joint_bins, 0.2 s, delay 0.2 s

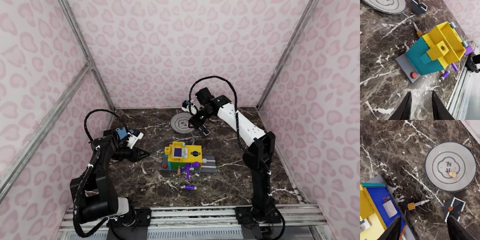R joints 31 120 123 -65 -11 -22, 419 -14 211, 28 41 -87, 83 -56 0, 57. L joints 16 78 54 -64 56 45, 252 233 166, 24 -79 -57, -58 -59 56, 29. Camera -140 64 874, 66 -1 -75, -2 -100 0

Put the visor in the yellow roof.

120 135 113 145 131 137 155 128 128 128 128 128 128 82
